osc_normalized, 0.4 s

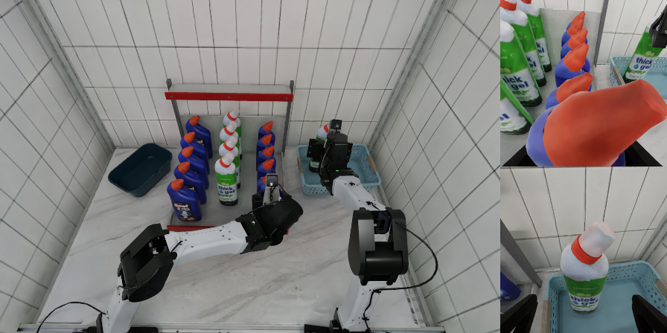R 565 -320 223, 93 -15 -33, -16 -99 0, 91. L 372 -120 191, 94 -6 -35, -4 -100 6, 67. Camera -116 -57 900, 65 1 -76, 1 -100 0

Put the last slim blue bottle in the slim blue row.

[0.000, 0.000, 0.000, 0.000, 0.000, 0.000, -1.00, 0.001, -0.002, -0.092, 0.012, -0.004, -0.002, 0.43]
